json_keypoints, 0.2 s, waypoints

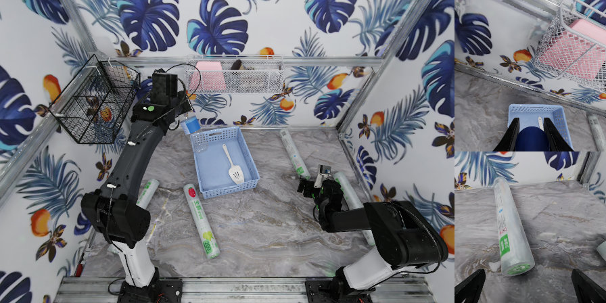R 396 -309 62, 91 -11 -40, -13 -99 -4, 94. L 538 227 357, 87 -1 -49, 18 -93 32, 28. Camera -56 61 808, 63 0 -78, 0 -100 0
{"right": {"points": [287.2, -296.0, 110.2, 404.0, -252.0, 64.4, 388.8, -365.2, 59.8]}, "left": {"points": [433.6, 227.3, 415.8, 542.5, 204.5, 364.7, 534.1, 248.9, 349.3]}}

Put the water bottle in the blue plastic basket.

{"right": {"points": [287.2, -295.9, 110.3, 404.0, -252.0, 64.5, 388.9, -365.3, 59.9]}, "left": {"points": [439.5, 213.3, 392.6, 536.6, 197.2, 323.3, 532.1, 215.1, 315.6]}}
